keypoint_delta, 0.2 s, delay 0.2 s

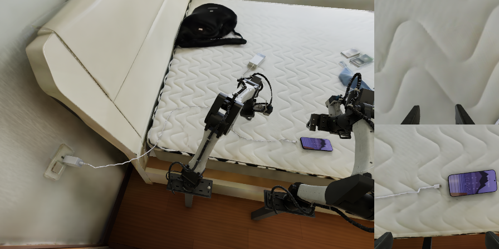R 563 647 407, 11 90 41, 98 -2 -22, 93. L 341 802 577, 37 93 0, -33 13 -94, 35. Camera 873, 0 84 55, 100 0 0

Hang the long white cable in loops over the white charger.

R489484493488492510498497517 L402488557474506492498504493
